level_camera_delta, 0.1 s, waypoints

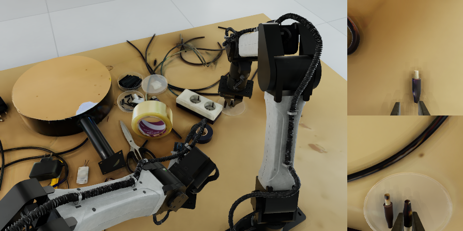R 199 672 658, 3 99 11, 97 0 -25, 9. L 9 669 341, 3 87 49, 99 3 -12, 20. Camera 691, 1 75 67, 100 -1 0

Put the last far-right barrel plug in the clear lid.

R500500500500500500496 L450440470502499497501
